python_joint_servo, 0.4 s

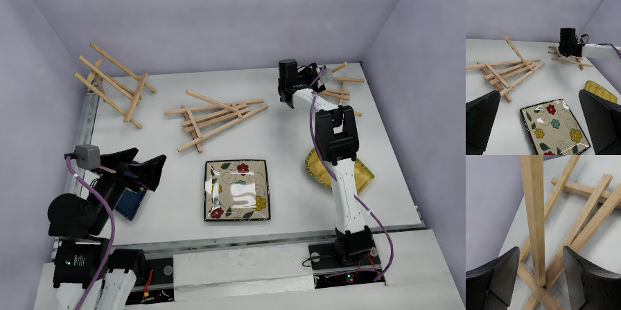R joints 10 147 116 -3 71 62, 626 -346 73, 44 -88 -20, -82 -30 -48, 50. L joints -6 21 36 -10 21 -23, 221 210 320, 89 -46 8, -45 -81 37, 94. Camera -95 26 884, 47 -3 -88, -8 -100 -1
right.servo_j([0.169, 2.565, 2.031, -0.060, 1.234, 1.083])
right.gripper.move(0.050)
left.servo_j([-0.113, 0.372, 0.633, -0.168, 0.367, -0.407])
left.gripper.move(0.094)

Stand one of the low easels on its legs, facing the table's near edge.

right.servo_j([0.156, 2.587, 2.056, -0.041, 1.231, 1.046])
right.gripper.move(0.010)
